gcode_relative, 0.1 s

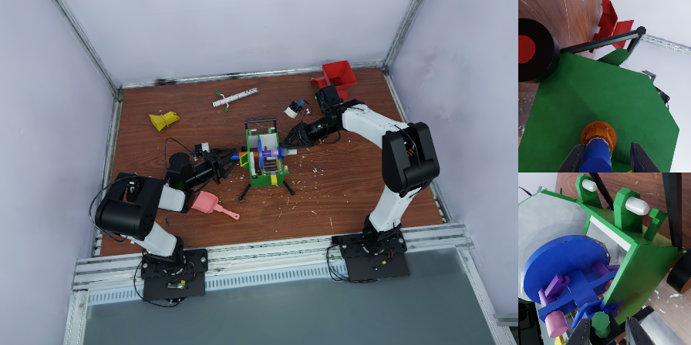R 308 -74 132, -3 82 -58, 35 -53 -77, 25. L 287 99 128, 49 -86 -12, 27 2 96, 34. Camera -199 45 936, 46 -2 -89, -9 -100 -2

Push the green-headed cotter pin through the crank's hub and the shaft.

T1 G91 G1 X0.0 Y-0.3 Z-0.3 A0.0 B0.0 C0.0 S25.5
T2 G91 G1 X-0.1 Y0.0 Z0.3 A0.0 B0.0 C0.0 S33.9
